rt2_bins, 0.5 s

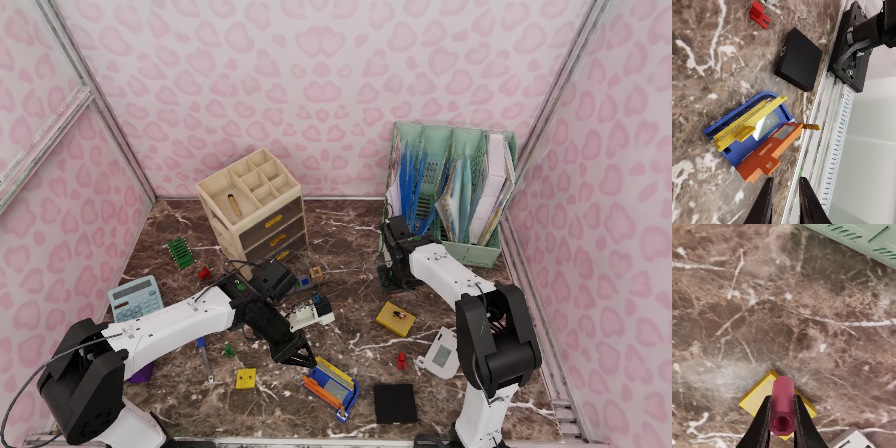R 373 -190 83, 24 3 -97, 19 -98 2, 19. L 167 11 136, -31 -60 -74, -78 -29 56, 20. Camera -103 -57 912, 63 2 -77, 1 -100 -1

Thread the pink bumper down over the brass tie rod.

0 76 152 137 128 128 130 243 108 143 120 134 152 163 200
